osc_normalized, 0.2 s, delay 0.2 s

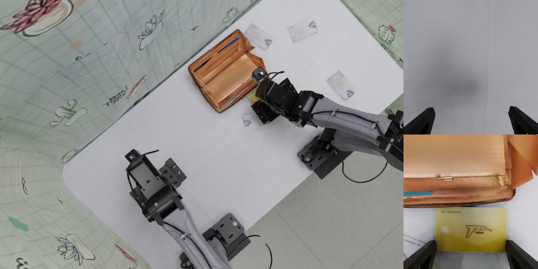R 218 -175 20, 38 -3 -92, -5 -100 1, 86. L 240 224 117, 25 0 -97, 0 -100 0, 91. Camera 173 115 1280, 7 -5 -100, -65 -76 0

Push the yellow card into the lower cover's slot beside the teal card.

[-0.024, -0.004, -0.004, 0.000, 0.000, 0.000, -0.72, 0.000, 0.000, 0.000, 0.000, 0.000, 0.000, -0.99]
